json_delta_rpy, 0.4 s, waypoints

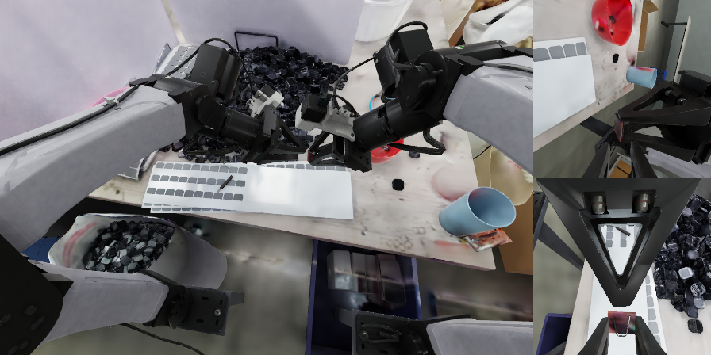R 294 -27 169, -2 70 -72, 100 2 -1, 25. L 293 13 180, 2 -86 -51, 3 -51 86, 21. Camera 56 5 553, 43 13 -90, 13 -99 -8

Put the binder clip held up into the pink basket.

{"right": {"grip": 0.22}, "left": {"position": {"x": 1.0, "y": -14.3, "z": -9.1}, "rotation": {"roll": -0.3, "pitch": 0.2, "yaw": -0.1}, "grip": 0.21}}
